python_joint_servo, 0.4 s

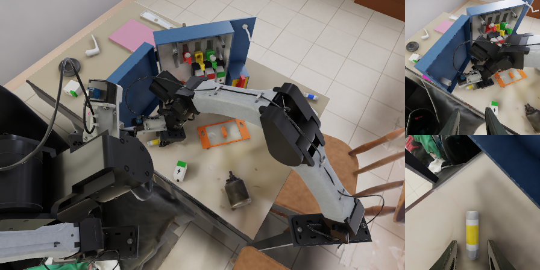R joints 51 139 112 -44 -23 -49, 289 148 16, -12 48 -87, 97 23 0, 38. L joints -77 54 73 -79 -49 -54, 162 174 300, 81 -14 -58, -17 -99 0, 32. Camera -60 53 693, 46 -5 -88, -6 -100 2
right.servo_j([0.887, 2.420, 1.948, -0.771, -0.406, -0.852])
right.gripper.move(0.038)
left.servo_j([-1.350, 0.948, 1.267, -1.386, -0.855, -0.942])
left.gripper.move(0.032)

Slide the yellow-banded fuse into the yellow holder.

right.servo_j([0.887, 2.410, 1.941, -0.768, -0.407, -0.852])
right.gripper.move(0.000)
left.servo_j([-1.145, 0.881, 1.129, -1.031, -0.665, -0.546])
